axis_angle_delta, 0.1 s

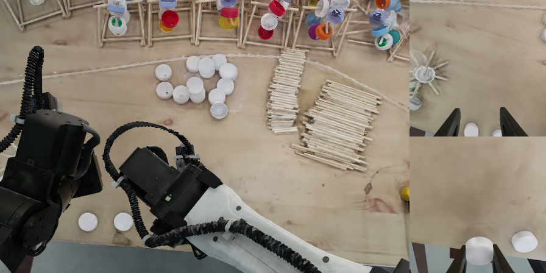R 167 13 37, 0 1 -100, 20 -98 -1, 28. L 243 207 110, 47 15 -87, 29 -96 0, 45. Camera 107 -9 699, 31 2 -95, 7 -100 0

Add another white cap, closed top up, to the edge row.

right position: 0.0 0.0 0.0; rotation: 0.33 -0.82 -0.46 0.1; gripper: 2.3
left position: 0.0 0.0 0.0; gripper: 4.5
